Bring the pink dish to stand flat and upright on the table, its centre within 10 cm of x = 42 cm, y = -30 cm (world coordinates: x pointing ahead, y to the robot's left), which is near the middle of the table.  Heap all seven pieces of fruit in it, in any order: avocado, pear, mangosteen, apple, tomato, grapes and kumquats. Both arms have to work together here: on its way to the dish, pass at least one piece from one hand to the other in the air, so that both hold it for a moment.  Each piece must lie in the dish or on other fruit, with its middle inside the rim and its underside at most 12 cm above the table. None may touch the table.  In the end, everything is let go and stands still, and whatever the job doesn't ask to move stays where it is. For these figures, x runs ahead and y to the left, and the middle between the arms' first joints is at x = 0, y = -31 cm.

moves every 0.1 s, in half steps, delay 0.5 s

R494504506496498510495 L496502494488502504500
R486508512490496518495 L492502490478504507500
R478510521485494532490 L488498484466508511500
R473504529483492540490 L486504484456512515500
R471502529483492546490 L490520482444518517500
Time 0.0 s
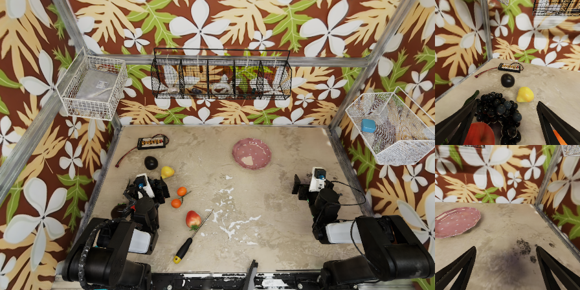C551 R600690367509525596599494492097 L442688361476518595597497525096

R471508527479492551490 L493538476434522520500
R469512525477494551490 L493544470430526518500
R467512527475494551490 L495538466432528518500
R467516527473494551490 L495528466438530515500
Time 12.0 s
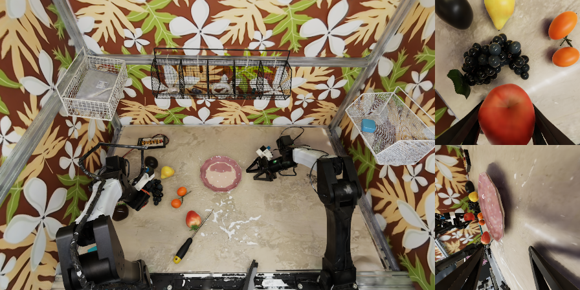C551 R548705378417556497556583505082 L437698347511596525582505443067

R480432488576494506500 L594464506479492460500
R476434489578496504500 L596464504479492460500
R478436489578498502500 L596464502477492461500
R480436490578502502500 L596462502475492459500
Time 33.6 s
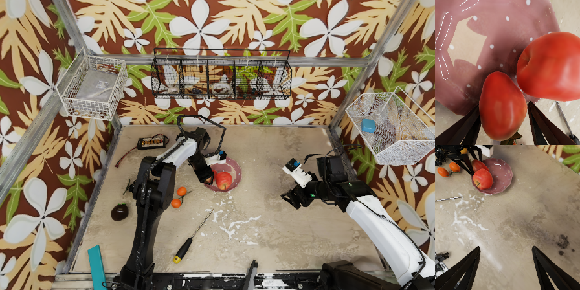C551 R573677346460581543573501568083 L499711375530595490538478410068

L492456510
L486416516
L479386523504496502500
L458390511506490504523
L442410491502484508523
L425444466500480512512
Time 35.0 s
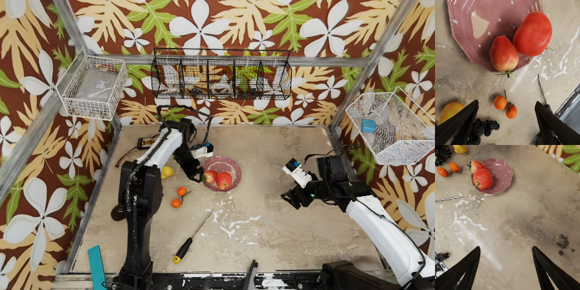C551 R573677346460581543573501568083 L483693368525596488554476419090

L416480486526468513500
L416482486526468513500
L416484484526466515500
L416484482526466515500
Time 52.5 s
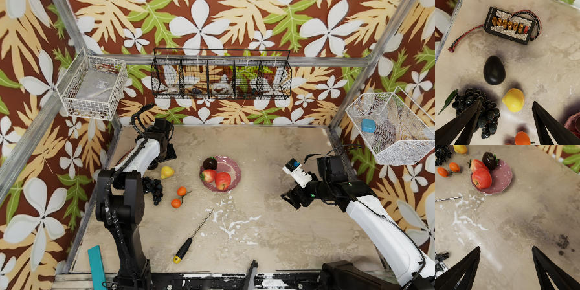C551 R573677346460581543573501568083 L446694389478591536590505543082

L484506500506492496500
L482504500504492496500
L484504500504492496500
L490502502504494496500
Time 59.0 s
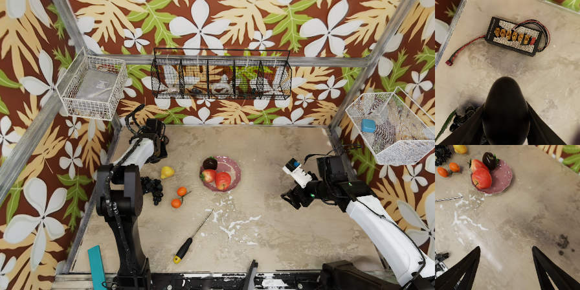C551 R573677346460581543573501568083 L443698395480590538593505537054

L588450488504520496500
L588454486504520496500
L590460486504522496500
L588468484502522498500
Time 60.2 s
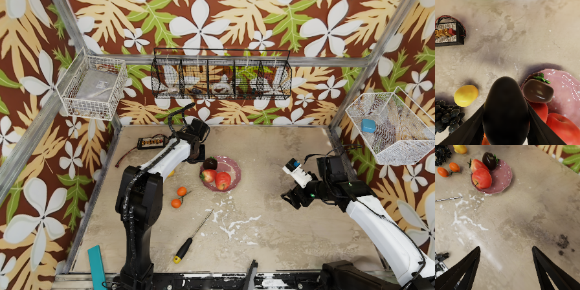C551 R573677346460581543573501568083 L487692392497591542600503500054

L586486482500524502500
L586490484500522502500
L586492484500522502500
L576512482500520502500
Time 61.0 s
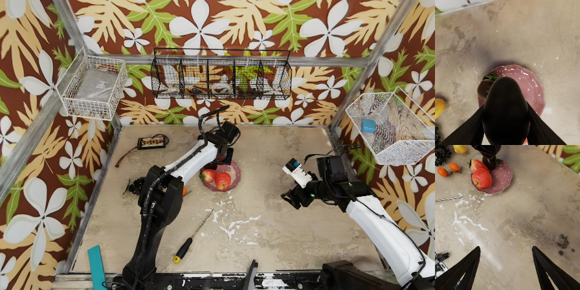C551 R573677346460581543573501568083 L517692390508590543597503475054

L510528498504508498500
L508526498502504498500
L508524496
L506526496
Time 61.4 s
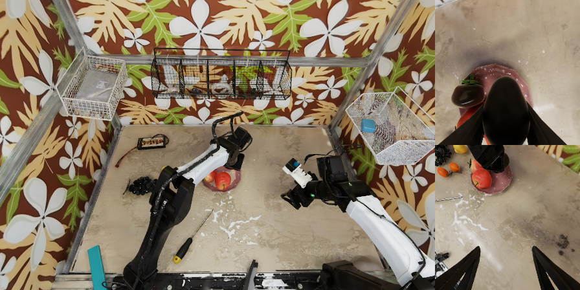C551 R573677346460581543573501568083 L525699388510590542594504467054

L504528492
L502524490
L502520490
L502520492
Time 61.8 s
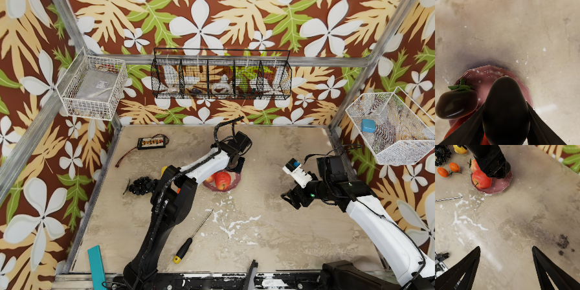C551 R573677346460581543573501568083 L526703388512590543594504465054

L502522492
L502520490
L502516490
L502508490
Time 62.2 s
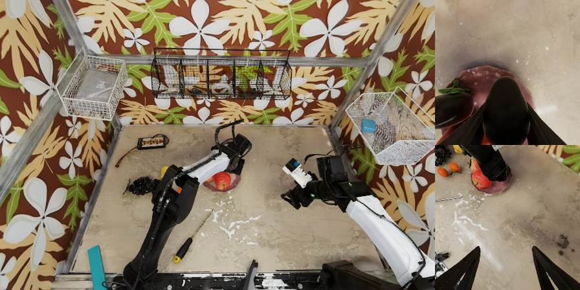C551 R573677346460581543573501568083 L526707388512590543594504465054

L502506490500502500514
L500504490500502500511
L500504488498502500507
L500500490
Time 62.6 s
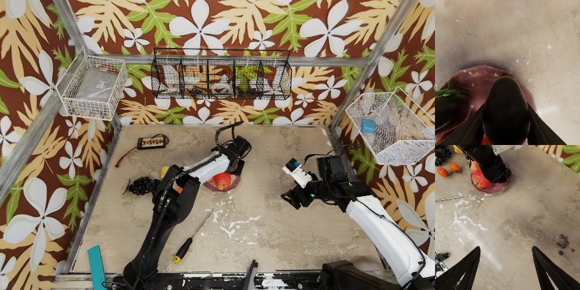C551 R573677346460581543573501568083 L526709389512590543594504465054

L504492494
L502492496
L500492498
L500490498
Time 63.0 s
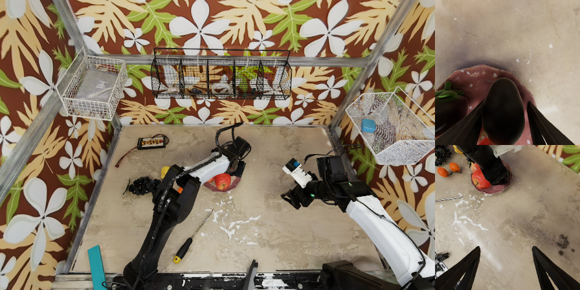C551 R573677346460581543573501568083 L526711388512590542594504465066

L500490500
L500490500
L500490500
L500490500
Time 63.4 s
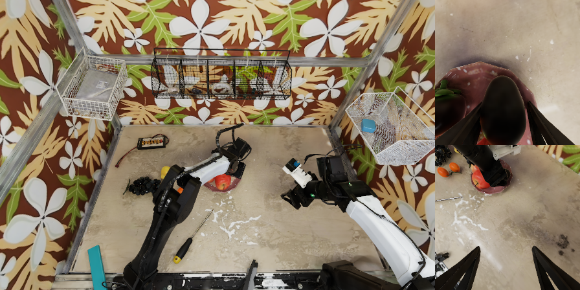C551 R573677346460581543573501568083 L526711387512590542593504465066

L500490500
L500490500
L500492500
L500494500
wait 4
L498480496
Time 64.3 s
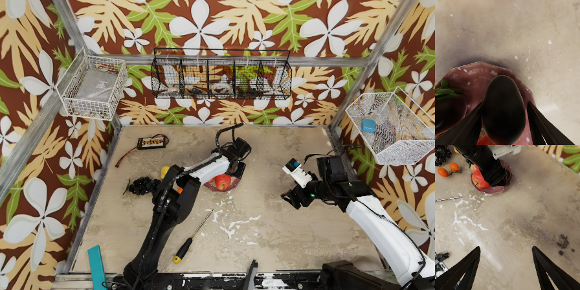C551 R573677346460581543573501568083 L526710387513590542593504464066

L498458494
L494418488
L494382486502500500500
L478378491504502502515
L460392491502506504515
L432440490498508510508
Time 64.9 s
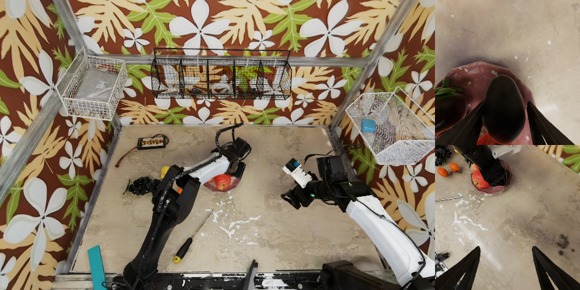C551 R573677346460581543573501568083 L526709386512590541593504464066

L416478492494508512500
L400506496492508514500
L398520496492510514500
L406520498492512512500
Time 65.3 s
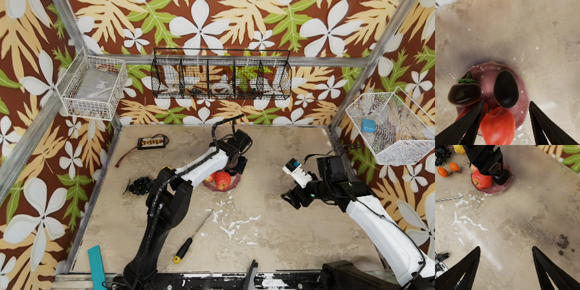C551 R573677346460581543573501568083 L524690383514589543592504462080

L414514500496514510500
L416508504498516508500
L416508504498516508500
L416508508498516508500
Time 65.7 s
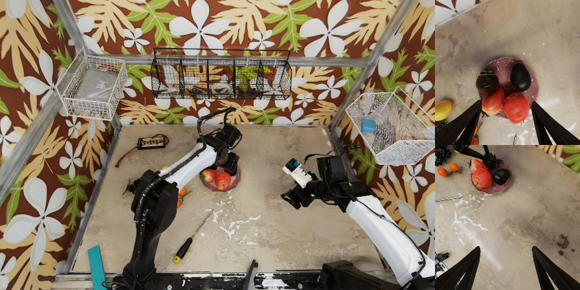C551 R573677346460581543573501568083 L511689382509591540591508460080

L418510508498516508500
L418512506498516508500
L416512504498518508500
L416510504498518508500
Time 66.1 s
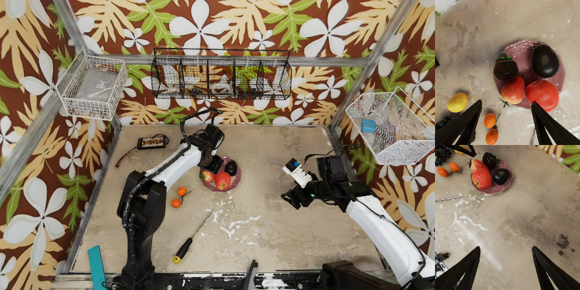C551 R573677346460581543573501568083 L494690380506593536588512454080

L416510506498516508500
L418512506498516508500
L422514504498516508500
L444512503498514506500
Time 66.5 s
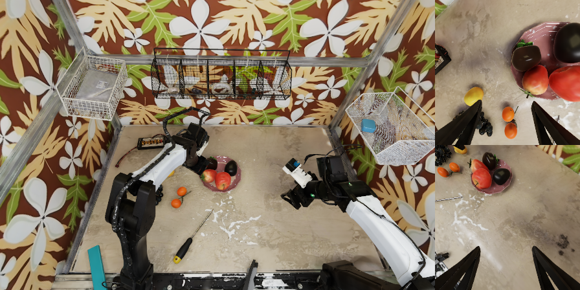C551 R573677346460581543573501568083 L480692380503594534585515449080

L454508505500512504500
L462508505500510502500
L462508503500508500500
L462508505498506500500
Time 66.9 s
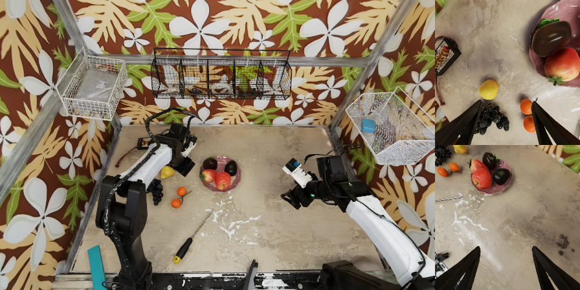C551 R573677346460581543573501568083 L466693380501595532581518444080

L470508505
L476508505
L480508504500504500500
L478510503
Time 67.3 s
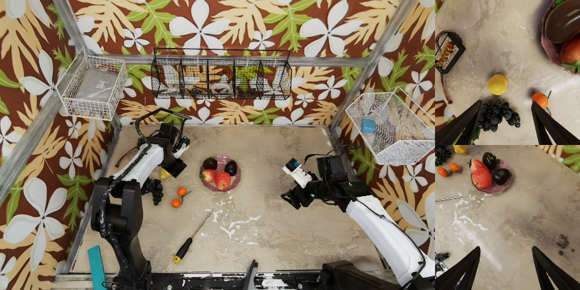C551 R573677346460581543573501568083 L460693379500595531579519441080

L478510503498504500500
L478508505
L484506506
L490506506
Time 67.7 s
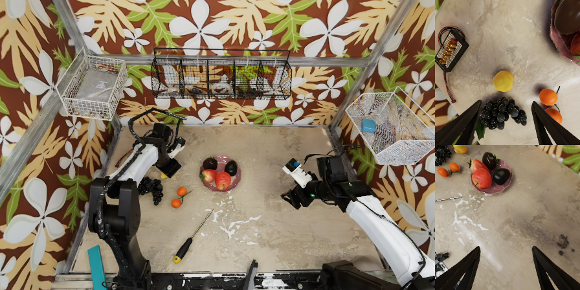C551 R573677346460581543573501568083 L457693379500595531577520440080

L494506504
L494506504
L494506504
L496506504
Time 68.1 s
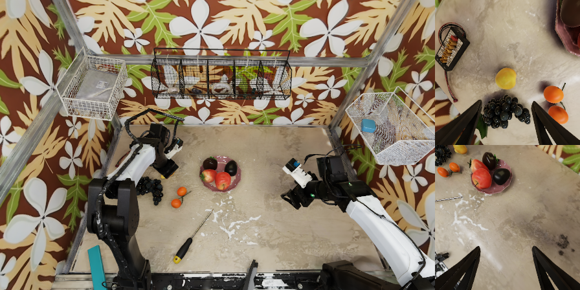C551 R573677346460581543573501568083 L454694379500595531576520439080

L498506504
L500506504
L500506504
L500506504
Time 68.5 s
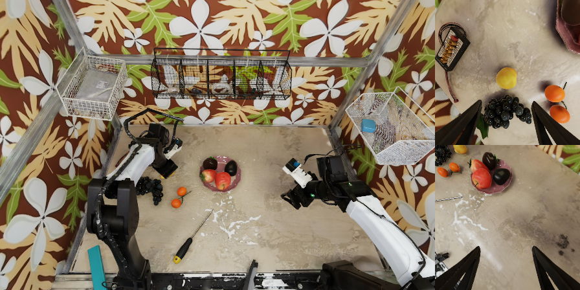C551 R573677346460581543573501568083 L454694379500595531576520438080

L498506504
L500506504
L500504504
L500502504
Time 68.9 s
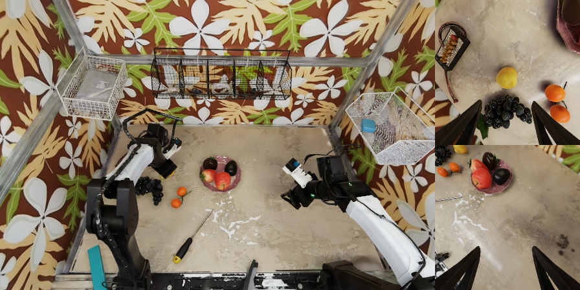C551 R573677346460581543573501568083 L454694379501595531576519438080

hold
L500496504
L500496502
hold
hold
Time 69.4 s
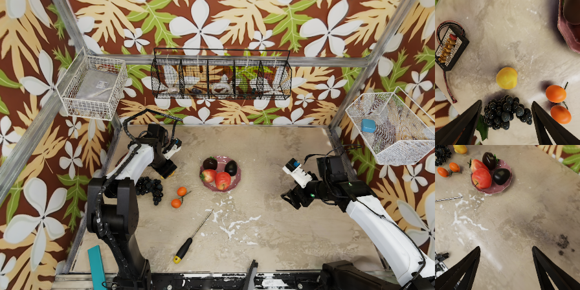C551 R573677346460581543573501568083 L454695379501595530576519438080

hold
L500516508
L500532514502502500500
L501556524500504502500
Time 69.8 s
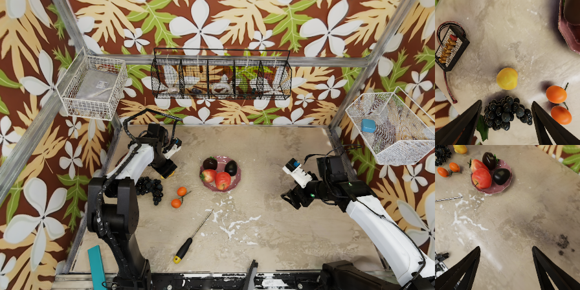C551 R573677346460581543573501568083 L454694380501595530576519438080

L501568524
L500560514
L500552510
L498546506
L498550502
L498552498
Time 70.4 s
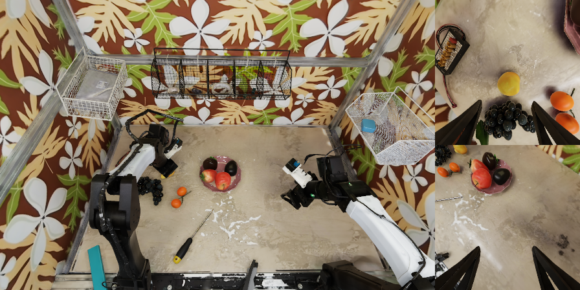C551 R573677346460581543573501568083 L454700383501595531576520438080

L498542492
L498536492
L498532492
L498536490
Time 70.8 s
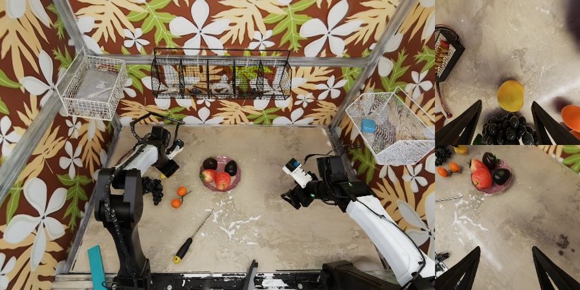C551 R573677346460581543573501568083 L454705387501595532575521438080

L498540488494502502500
L498534486494502502500
L498528484
L498524484
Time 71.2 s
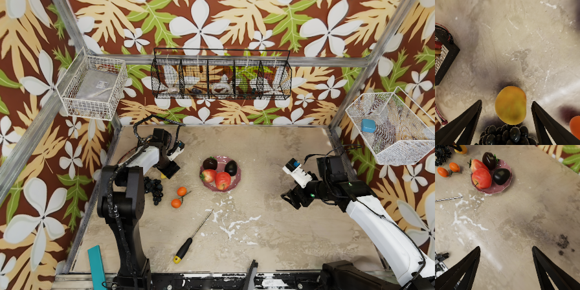C551 R573677346460581543573501568083 L454708388501594533575521438080

L498526484494500502495
L498528484494500502495
L498524486494500502490
L498518488496500502490
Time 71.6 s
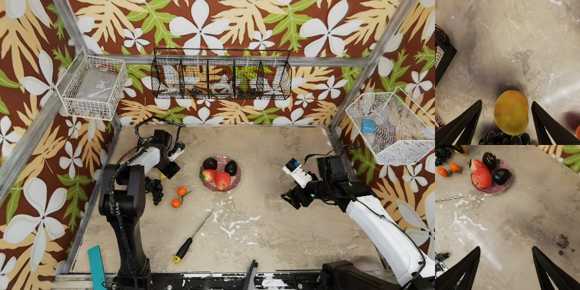C551 R573677346460581543573501568083 L454711389501594533575521437080

L498514490496500502490
L498514488496500502490
L498512488496500502490
L498512488496500502490
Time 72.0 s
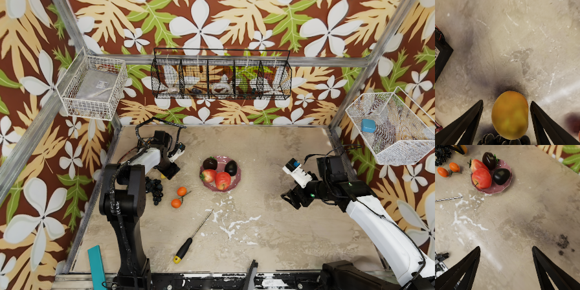C551 R573677346460581543573501568083 L454712388501595532575520437072

L498508492498500502490
L498504496498500500490
L498504496498500500490
L500504496498500500490
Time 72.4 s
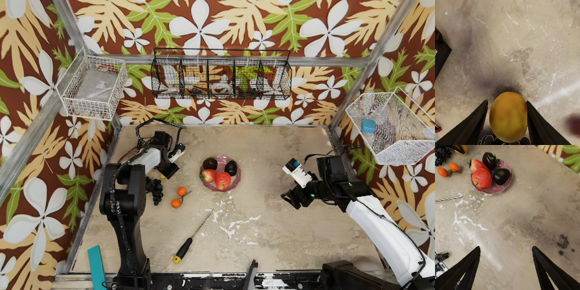C551 R573677346460581543573501568083 L454713388501595532575520437057

L498504496498500500490
L498504496498500500495
L500504496498500500495
L498504496498500500495
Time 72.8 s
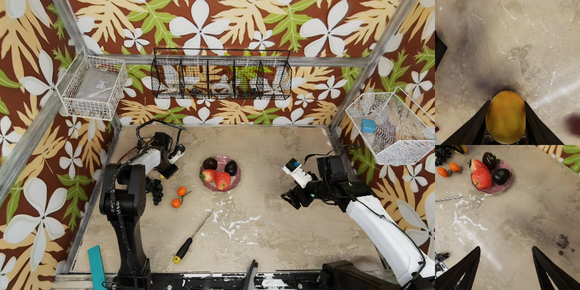C551 R573677346460581543573501568083 L454714388501595531575520437050

L498484494498500500505
L498464490
L502424484498504500500
L503386478498506500500
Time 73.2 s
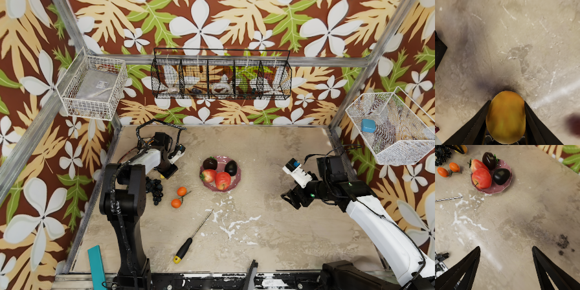C551 R573677346460581543573501568083 L454714388501595531575520436050

L524370487502516500500
L544362507510524498500
L568390516510530498500
L588420516508536496500
L598442516506538494500
L596456520506540494500
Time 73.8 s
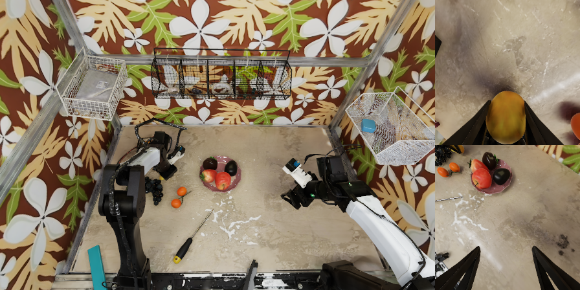C551 R573677346460581543573501568083 L454708384501597526573517434050

L595466524506540494500
L595472524504542494500
L597470524506542494500
L599466526508544494500
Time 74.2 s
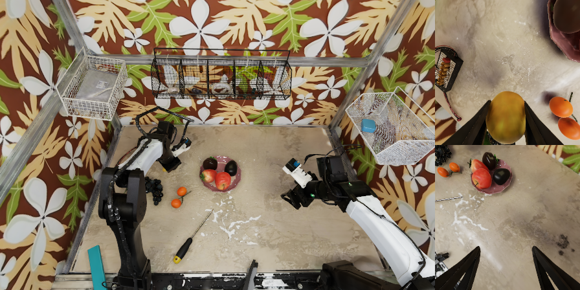C551 R573677346460581543573501568083 L464697386504596529562520424050

L599464524510544492500
L599464524510544492500
L599464524510544492500
L599464522510544492500
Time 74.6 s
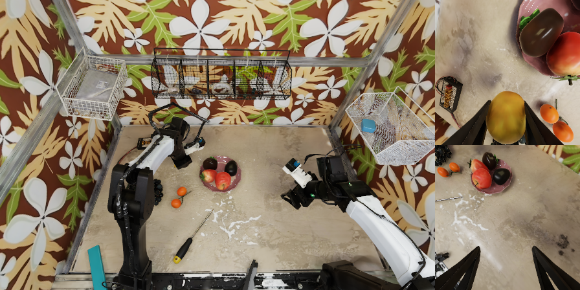C551 R573677346460581543573501568083 L476697390510596527546520413050

L600466520510544492500
L600466518510544492500
L600470516512542492500
L598476514512540492500
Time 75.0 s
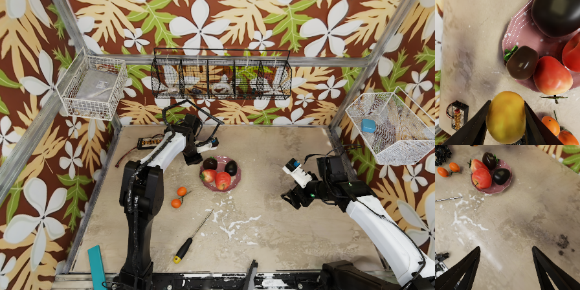C551 R573677346460581543573501568083 L489696394517595527527522406050

L590496510510538492500
L582512512510536492500
L560528509510530490500
L544526509510524490500
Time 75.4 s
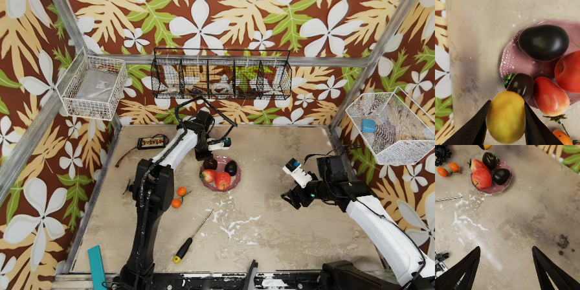C551 R573677346460581543573501568083 L505695398524593527505526404050

L532524507510520490500
L526516503506514492500
L522516501504510492500
L520516498502506492500
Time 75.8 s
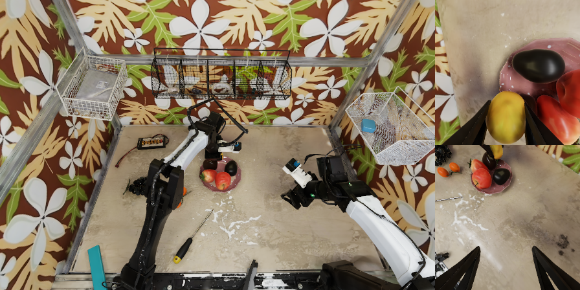C551 R573677346460581543573501568083 L513701399528593525492528404050

L518518496500506494500
L516516494498504494500
L514508496
L514514496
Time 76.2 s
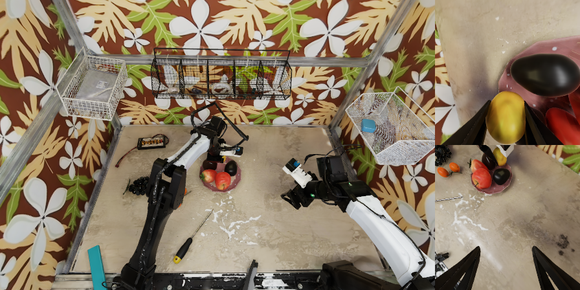C551 R573677346460581543573501568083 L515705400531591527486532406050

L510518494
L510524494
L506522494
L506516496
